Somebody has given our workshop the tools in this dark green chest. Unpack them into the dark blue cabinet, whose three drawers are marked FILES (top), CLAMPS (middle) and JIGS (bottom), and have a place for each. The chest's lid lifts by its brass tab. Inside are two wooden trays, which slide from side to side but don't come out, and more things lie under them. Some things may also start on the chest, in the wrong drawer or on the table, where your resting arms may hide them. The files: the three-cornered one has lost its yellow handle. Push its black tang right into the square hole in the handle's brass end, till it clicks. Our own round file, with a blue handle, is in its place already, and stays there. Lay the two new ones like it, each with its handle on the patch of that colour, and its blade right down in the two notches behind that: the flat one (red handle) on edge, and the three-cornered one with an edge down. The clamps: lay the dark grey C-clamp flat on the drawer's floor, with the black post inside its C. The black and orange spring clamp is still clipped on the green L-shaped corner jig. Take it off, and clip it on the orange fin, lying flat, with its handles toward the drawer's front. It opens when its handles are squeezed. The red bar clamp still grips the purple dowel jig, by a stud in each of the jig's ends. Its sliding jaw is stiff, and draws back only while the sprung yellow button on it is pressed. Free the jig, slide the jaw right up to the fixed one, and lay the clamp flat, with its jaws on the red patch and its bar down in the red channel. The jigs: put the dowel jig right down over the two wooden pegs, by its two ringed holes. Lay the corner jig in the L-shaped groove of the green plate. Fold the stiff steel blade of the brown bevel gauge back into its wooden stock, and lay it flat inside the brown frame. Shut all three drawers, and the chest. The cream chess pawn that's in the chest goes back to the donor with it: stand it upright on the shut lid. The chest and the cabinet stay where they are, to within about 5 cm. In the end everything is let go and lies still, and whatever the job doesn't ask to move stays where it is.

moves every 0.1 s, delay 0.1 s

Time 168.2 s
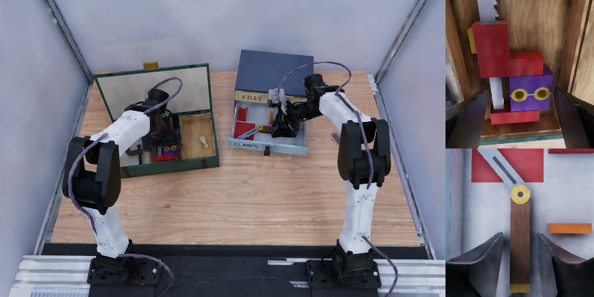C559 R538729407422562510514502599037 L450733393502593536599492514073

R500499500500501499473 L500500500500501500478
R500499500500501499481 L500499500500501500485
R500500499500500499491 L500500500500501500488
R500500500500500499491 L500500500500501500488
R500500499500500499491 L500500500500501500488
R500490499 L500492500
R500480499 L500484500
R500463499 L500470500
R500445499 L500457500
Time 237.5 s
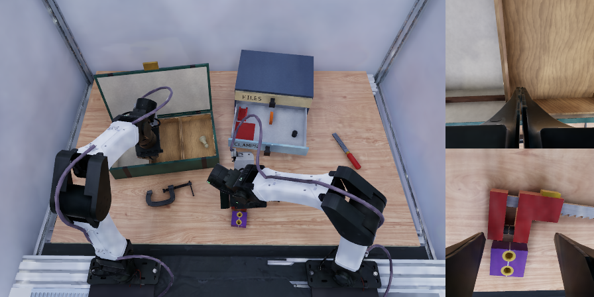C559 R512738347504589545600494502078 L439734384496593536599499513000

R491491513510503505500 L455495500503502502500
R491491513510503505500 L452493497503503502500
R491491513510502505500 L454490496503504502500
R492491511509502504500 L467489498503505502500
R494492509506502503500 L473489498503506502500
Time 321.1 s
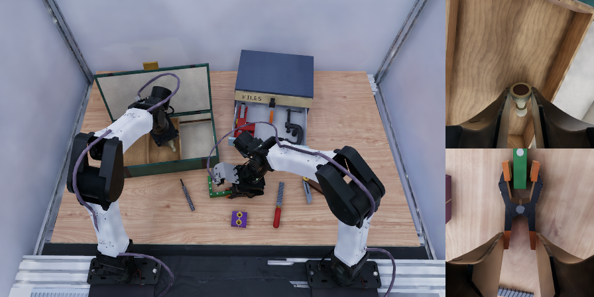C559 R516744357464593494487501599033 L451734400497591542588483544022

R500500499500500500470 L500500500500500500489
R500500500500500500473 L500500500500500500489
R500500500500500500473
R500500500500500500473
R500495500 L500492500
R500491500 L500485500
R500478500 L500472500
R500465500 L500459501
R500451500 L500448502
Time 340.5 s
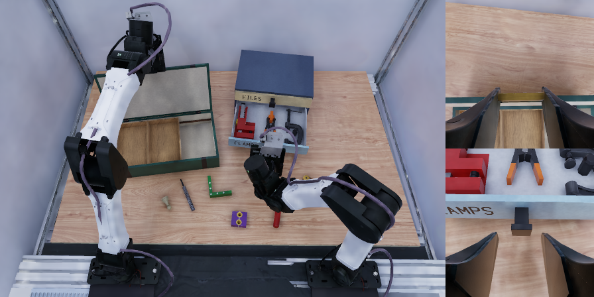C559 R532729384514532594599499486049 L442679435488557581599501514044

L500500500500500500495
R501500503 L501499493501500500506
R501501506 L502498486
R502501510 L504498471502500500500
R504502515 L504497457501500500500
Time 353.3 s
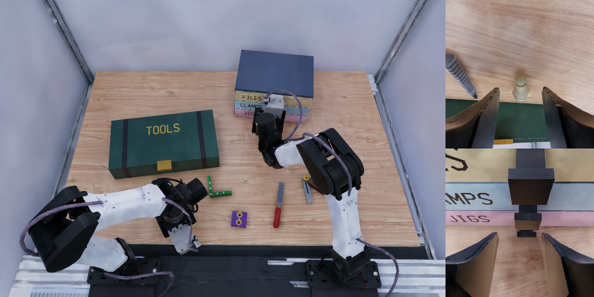C559 R537737425513531594599501486049 L455742342488597519413498451047

R505512509498500497500 L499510501
R506512507498501497500 L499508501
R506511507498501498500 L499507501
R506511507 L498505500
R506511507498501498500 L498504501
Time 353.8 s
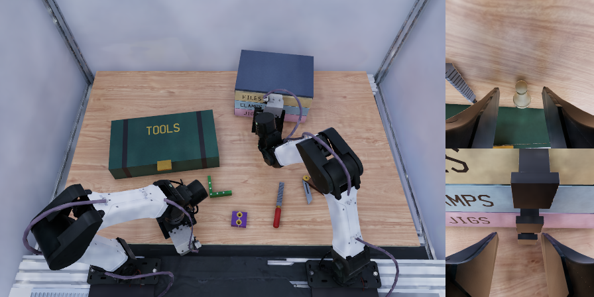C559 R537737426512531594599501487049 L455744342488597519413499451047

R505510505 L498504500
R503507503 L498503500
R500502501 L498503500
R499498501 L498503500
R499498501 L499502501
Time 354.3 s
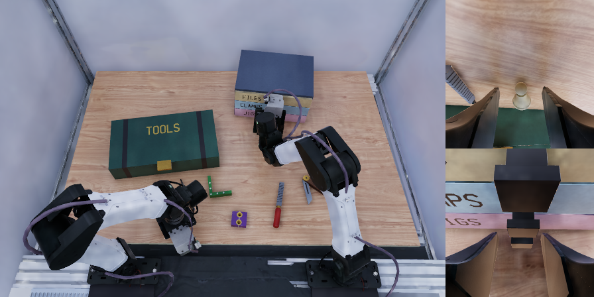C559 R538740427514533594599499486049 L455744342488597519413499451047

hold
hold
hold
hold
hold
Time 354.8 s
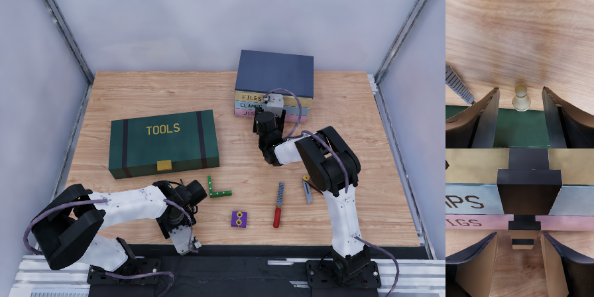C559 R538740427514532594599499486049 L455745343488597520413500451047

R500499499500500500462 L499500499500499500460
R500499500500500500462 L499500499500499500460
R500499500500500500474 L499500499500499500466
R497499500500499501491 L500500499500499500488
R497499500500499501491 L500500499500500500488
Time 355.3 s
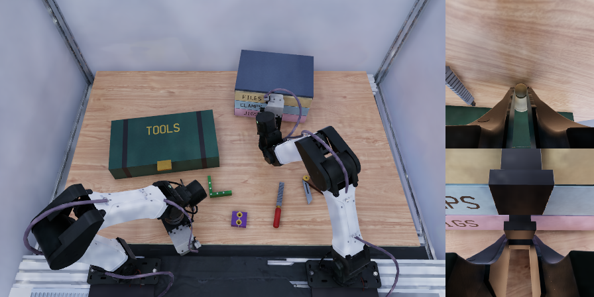C559 R539740427515532593599498485020 L455745343488597520413499451013

R497499500500499501491 L500500500500500500488
R497499496 L500489500
R497499493 L500479499
R496499484 L501465507505492495490
R496499476 L503454515510485489490
R496499466 L503453524516476483490
R495499458 L499457528518470480490
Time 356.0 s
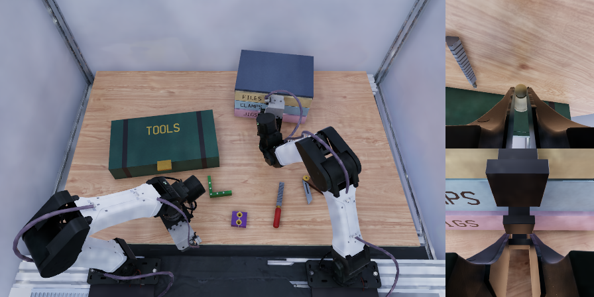C559 R539740425514532594599499485020 L455737344493597523417507445013

R495499455 L498461530520466479490
R495499454 L499460533522464478490
R495499454 L503457538525463476490
R495499454 L504453541527462474490
R496499454 L504452543529462473490
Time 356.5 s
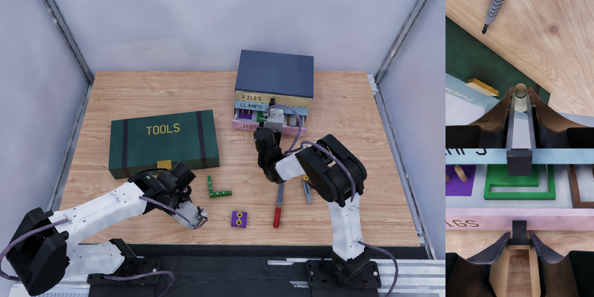C559 R536740411514532594599500485020 L453727352500591540447534422013

R495498454 L503451543529462472490
R496498455 L503453543530462470490
R496498457 L502454544530462469490
R497498461 L503456544531463467490
R497498465 L502456544532464465490
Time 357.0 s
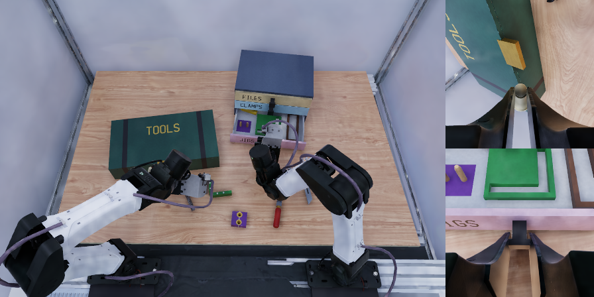C559 R534740397514533594599500485020 L452718363500578563494563422013

R498498470 L502459544532465464490
R498498474 L501462543532466463490
R499498478 L500469541532467462490
R500498481 L499474538531468462490
R500498484 L498478537531469461490
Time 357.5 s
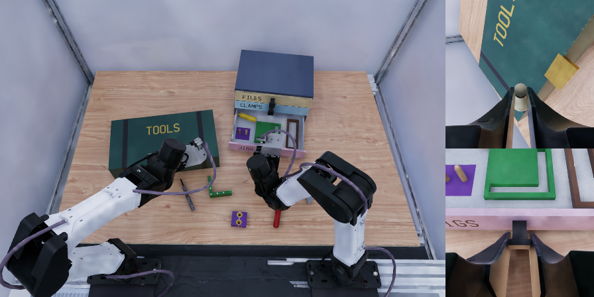C559 R533740390514533594599500485020 L451710375497557582545574450013

R500498485 L498476537533470460490
R501498487 L497476537534470459490
R501498488 L496475536535470459490
R501498489 L496474535535471458490
R501498490 L495473534536471457490
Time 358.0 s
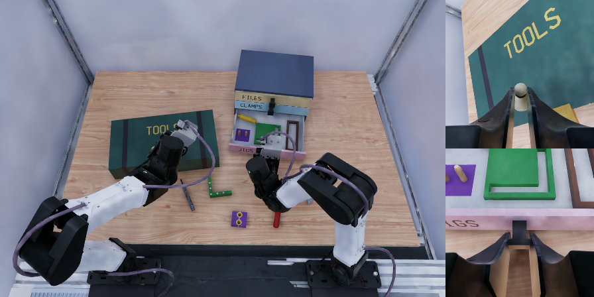C559 R533740388514533593599500485020 L450711385485537592581558489013

R501498490 L494474533536471457490
R501498491 L493474532536471457490
R502498495 L494482526531475464490
R502498499 L495487520528480470490
R502498501 L497489515522486478490
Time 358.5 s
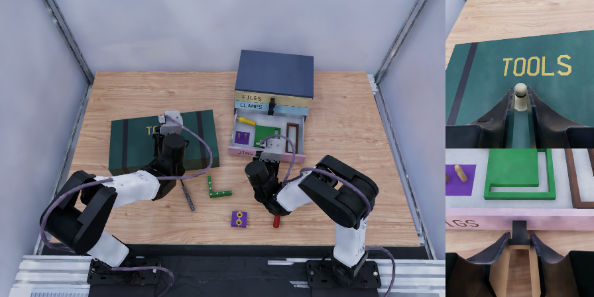C559 R532740385514533594599500486020 L448713394468521592594523527012

R502498501 L497491510518491484490
R502498501 L496492506514493489490
R502498501 L496493504511495492490
R502498501 L497490505510495494490
R502498501 L498488504509496495490
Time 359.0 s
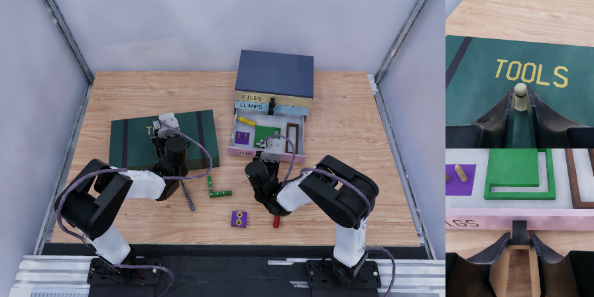C559 R532740385514533594599500486020 L448716396464515592593508535012

R502498501 L497486504508496495490
R502498501 L497486503507497495490
R502498501 L497487502506497496490
R502498501 L497488502506497496490
R502498501 L498488502506497496490
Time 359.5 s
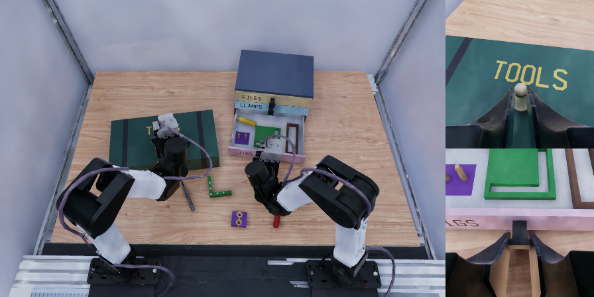C559 R532740385513533593599500486020 L448715397463513592593506537012

R501498501 L498490502505498497490
R501498501 L499493501503499498490
R501498501 L500495501
R501498501 L501497500
R501498501 L501498500
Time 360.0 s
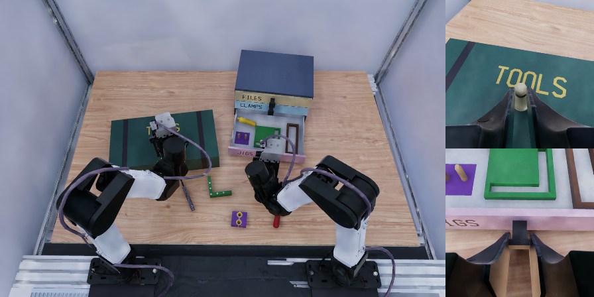C559 R532740385513533593599500486020 L447713397461511591592502539012

R500498501 L501498500
R500498501 L501498500
R500498501
hold
R501498501
R501498501
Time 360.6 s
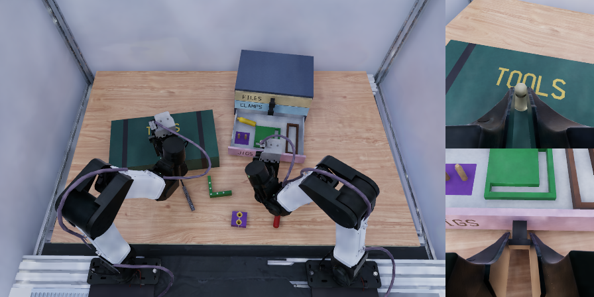C559 R532740385513533593599499486020 L447712397461510592592501539012

R500498501
hold
hold
R501498501
hold
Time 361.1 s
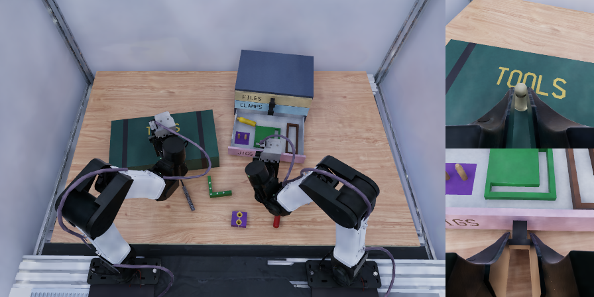C559 R532740385513533593599499487020 L447713397461510592592501539012

hold
hold
hold
R500499501501501500537
R500499501501501500537
R499500501501501503529
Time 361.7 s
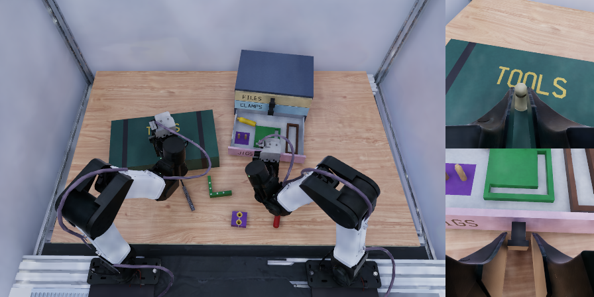C559 R533738385514531594599495487040 L447713397461511591592502539012

R496510499499500505500
R495514498497500505500
R495514497497500505500
R496514497497500504500
R496511491497499503500 L501502501
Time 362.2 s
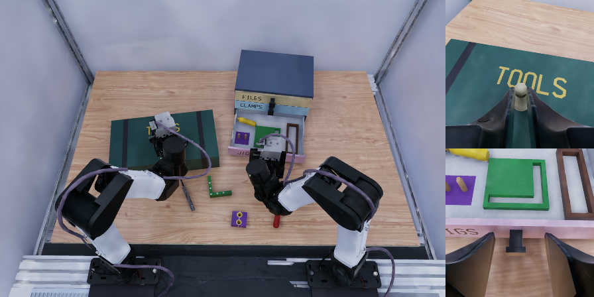C559 R534736386515529594599496485056 L447713397461511591592502539012

R495504486498499502500 L501504501
R495495477 L501507501
R496490468 L501511501
R502480473 L501513501501501500490
R506474483 L500514500
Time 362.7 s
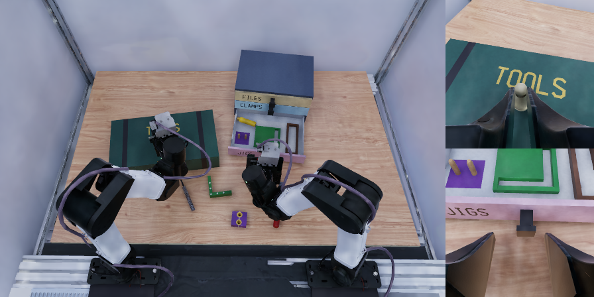C559 R530737380511531594599499488056 L447713397461510592592501539012

R511478492499503498500 L499513499
R512484495498503497500 L498514498
R509491496498503497500 L497515497
R507493498499503497500 L497515497
R505479500500502498500 L497514496
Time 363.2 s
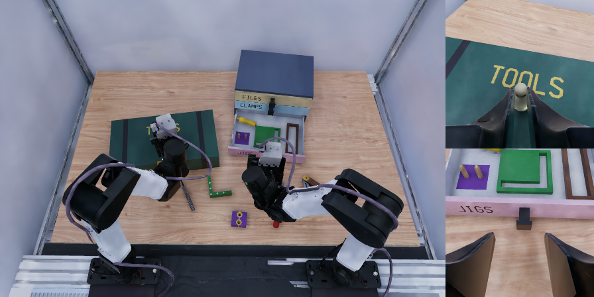C559 R530731377512532594599499488056 L448715398462509592592499538012

R503464502500501498500 L497513497
R496459517495491492495 L497513496
R491463532489480485495 L496513496498500502490
R488482542482471476490 L496512496498500502490
R486501542477463469493 L496511496498500502490
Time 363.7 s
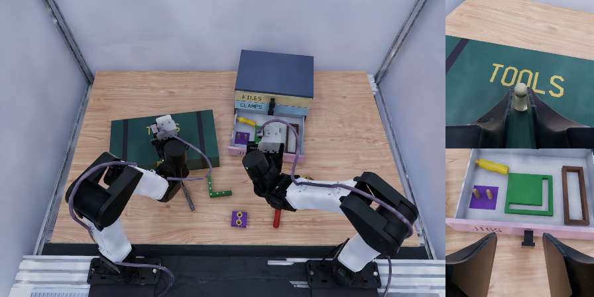C559 R529719384508534594600496494051 L448716398462509592592499538012

R480513538474458467490 L496512496498500502490
R477520535472455466494 L496512496497500502490
R478520534472454468491 L497510496498500502490
R478517534473453470495 L497508497497500502490
R480521534475451473493 L497508498497499502490
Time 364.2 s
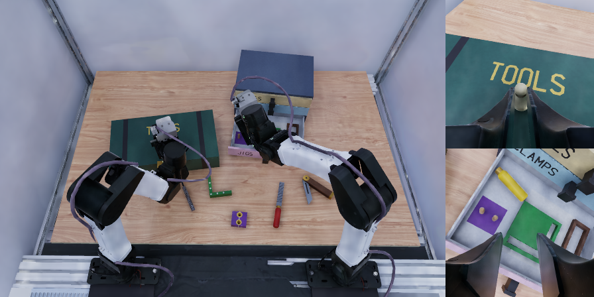C559 R522718405487557581587468537037 L448717398462508592592498538012

R481525533476449476500 L497508498497499503490
R484531527478451482500 L497508498497499503490
R486533522480453487500 L498507498497500502490
R491532505484465492500 L498507498496500502490
R494528492488476495500 L498507498496500502490
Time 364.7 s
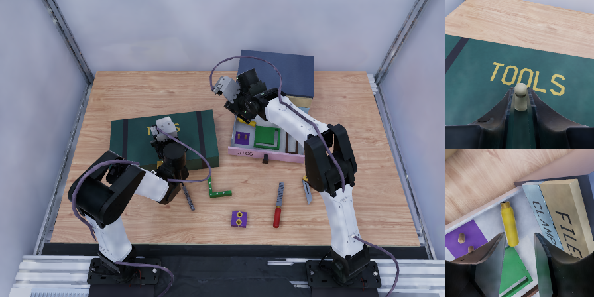C559 R515726425469577555549463579032 L448717398462507592593499538012

R497520483492485498500 L498507497496500502490
R495511487495490500500 L498507497497499502490
R496509490496493501500 L498506498497499501490
R497507491497495501500 L498506498497500501490
R497507492497495501500 L499506498497500501490
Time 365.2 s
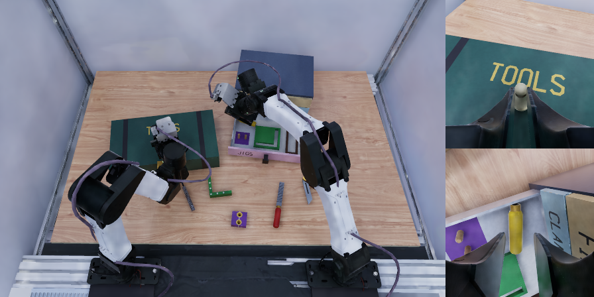C559 R514731424465582546537467587032 L448717398462507592593499538012

R497507492497496501500 L499506498497500501490
R497504493497496501500 L499506498
R497504493497496501500 L499506498
R497504494498496501500 L499506498
R499504494498497501500 L499506498
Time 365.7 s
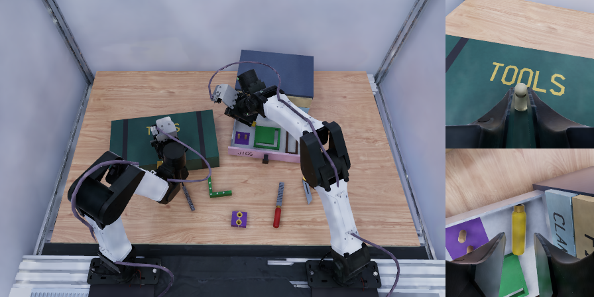C559 R514732423464582544536468588032 L448717398463508592593499538012

R500502496 L499506498
R500498499 L499506498
R500494502 L499506498
R500495502 L499506498
R501495502 L499506498
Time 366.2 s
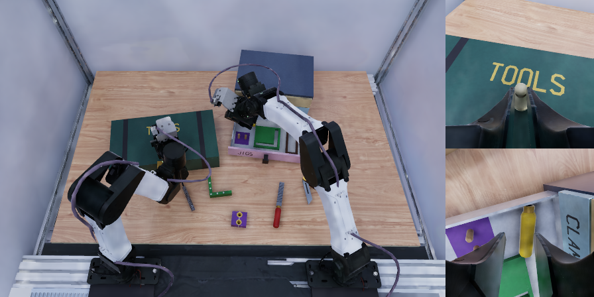C559 R514734421462583541533471590032 L448717398463508592593499538012

R501495502 L499506498
R501495502 L499506498
R500495502 L499506498
R501495502 L499506498
R501495502 L499506498
R501496504501502500500 L499504499
R502497506 L500501500
R504500509501503500500
R506502512501505500500
R505506512501504500500
R504512511500504499500
R503518509499503499500
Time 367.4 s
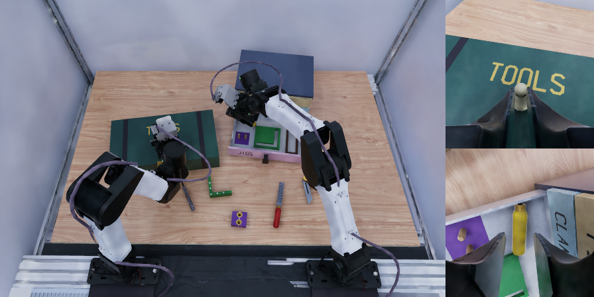C559 R515732423462582543535470589032 L448717398463509592593500537012

R501521509499503499500
R502521507499503499500 L500502499
R501520508
R501518509
R501518508
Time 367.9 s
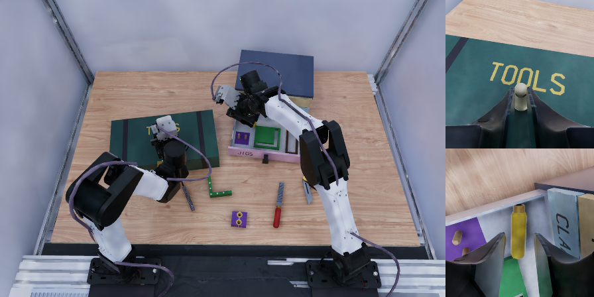C559 R515734424463582543536470589032 L448717398463509592593500537012

R501519507 L500502499
R501518506
R501518506
R501517505
R501517505
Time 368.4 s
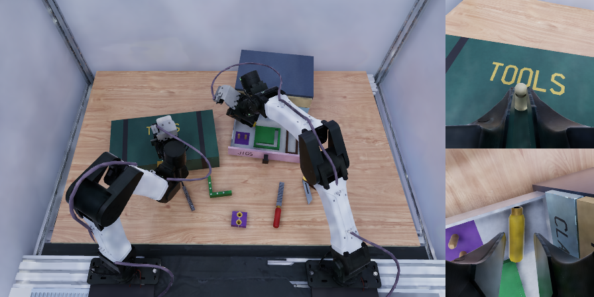C559 R515735425462582543536470588032 L448717398463509592593500537012

R501516505 L500502499
R501516504
R502515504
R502507504
R501499504
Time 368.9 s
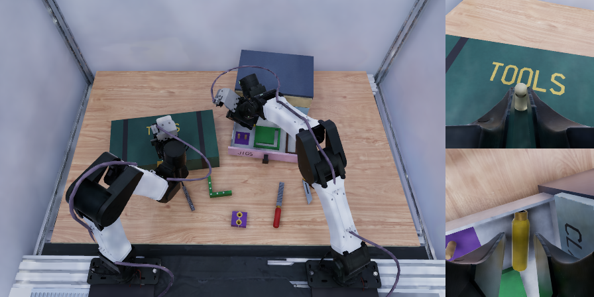C559 R515740425463583542537471588032 L448717398463509592593500537012

R500498502 L500502499
R500497501
R499498501
R499498500
R499498500
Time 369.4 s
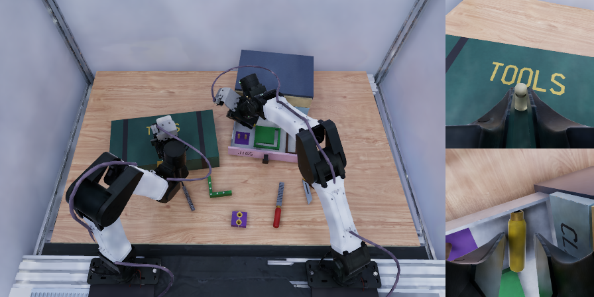C559 R516740426464582544538470588032 L448717398463509592593500537012

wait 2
R499501498
R499503497
R499504497500500500494
R499505496500500500494
R500506495499500499495
R500506494
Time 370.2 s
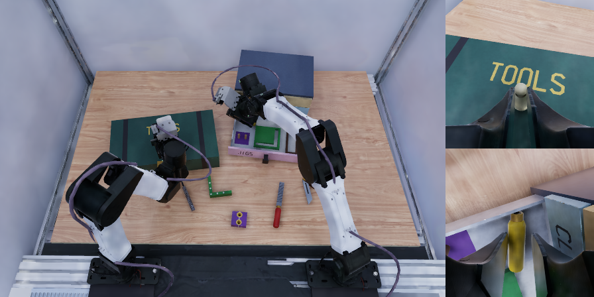C559 R515739427464582545538469587027 L448717398463509592593500537012

R500506494498499499474 L500502499500499501540
R500506494498499499475 L500502499500499501540
R500506493498499499483 L500500499501499500534
R500506493498499499483 L504483505508500496500
R500506494499499499483 L505480506509500495500
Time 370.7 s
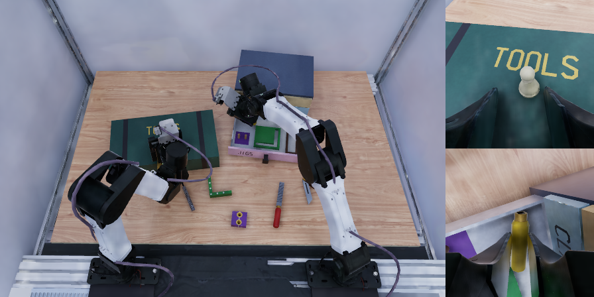C559 R515739427464582545538469587018 L446723396461515591592509538050

R501506494 L505480506509500495500
R502506494 L504480506509500495500
R502506494 L504480506509500495500
R503506494497500499490 L503481506509500495500
R502506494497500499490 L504483506508500495500
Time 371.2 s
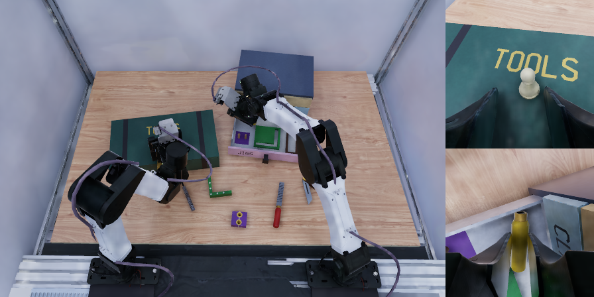C559 R515739427463581546538468586018 L446722397461514591592507538050

R502506494497500499490 L503486505506500496500
R502506494497500499490 L502489504504501497500
R502506495497500499490 L502492503503501498500
R502506495497500499490 L502494502
R502506495497500499490 L503498502
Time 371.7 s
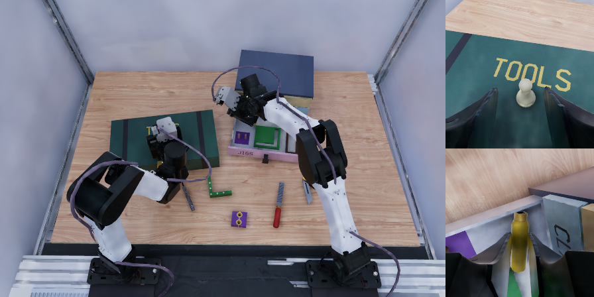C559 R515739427463581547538467586018 L447718397461510592592502539050

R502505495497500499490 L502501501
R502505495497500499490 L501502501
R502505495497500499490 L501502500
R501505496 L501502500
R501505496 L501502500
R501504496 L501502500
R502504496 L501502500
R502504496 L500502500
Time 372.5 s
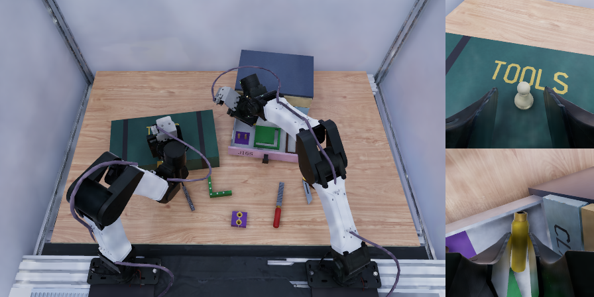C559 R515739427463581547538467586018 L447718398462509592592501538050

R501504496 L500502499
R501504496
R501504496 L500502499
R502504496 L499502499
R501504496 L499502499
R502501496 L500500495
R502498496 L503499491
R502491495 L505496483
R502484494 L507493476
R502475490 L507492469
R502466487 L504491467498497501500
R502458484 L501494470498496501500
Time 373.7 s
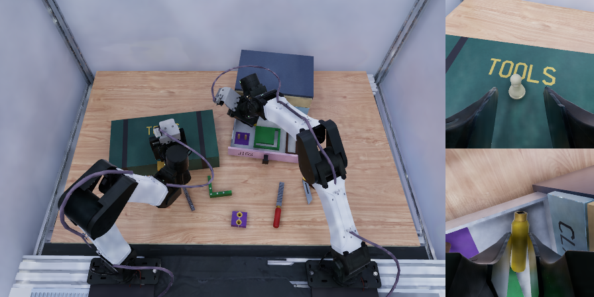C559 R515739425464582544537470588018 L452713393465508593594500535050

R502450482 L499497473497495501500
R503446485504502500490 L495505480497495502500
R505443495507503501490 L493510486496495502500
R501445507511503503490 L491512491497496502500
R495446515514502505490 L492512492497496502500
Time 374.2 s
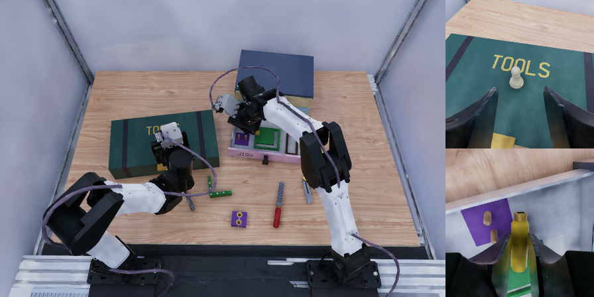C559 R517737413468589532534479592018 L454709387464508593593500536050

R492448519516502506490 L493510493498497501500
R491449523517502507490 L494510493498497501500
R491450525517502508490 L495509494
R490449526517502508490 L498505496
R489449527518502508490 L499503498
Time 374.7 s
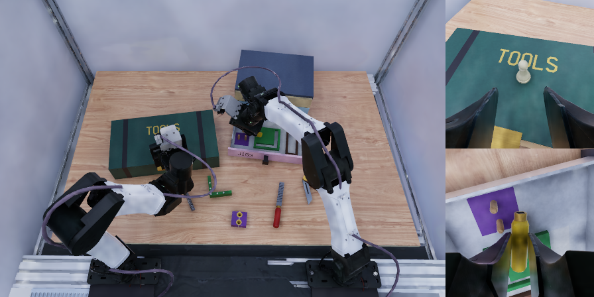C559 R519736411470590530535481592018 L452711385462509592592501538050

R488449526518501508490
R489451526517501508490
R490459525516501507490
R490472521512501506490
R492486517508500504490
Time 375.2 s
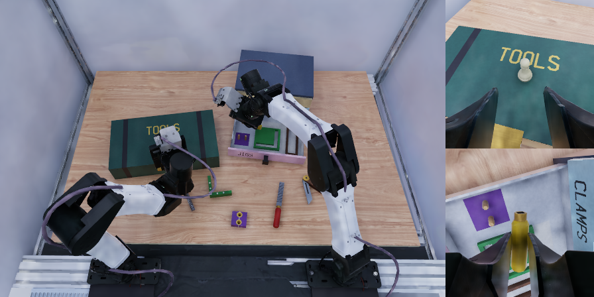C559 R518726414467586539537474589018 L452711385461509592592501539050

R494496512505500502490
R497501507
R498504503
R500506501
R500507500
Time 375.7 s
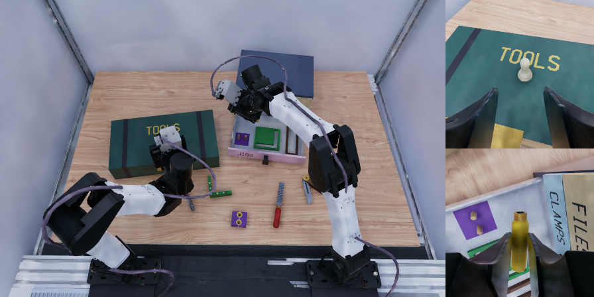C559 R516722418464582545538469587018 L452711385461509592592501539050

R500506499
R500506499
R500507499
R501507499
R501507499
R501506499
R500505499
R500503499
hold
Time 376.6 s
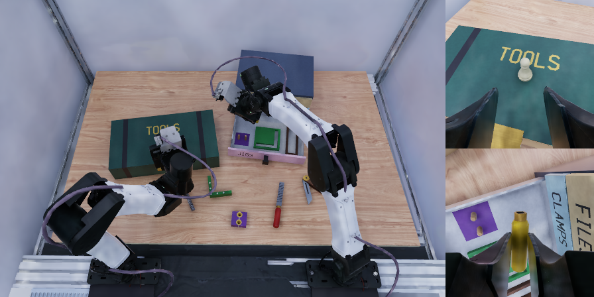C559 R516723418464582545538469587018 L452711385461510592592502539050

hold
hold
R499499486498504499490 L497498499494505502500
R496498473496508499490 L493497498488510504500
R493497449493515498490 L485495495478518507500
R490493429492520497490 L479493493471523508500
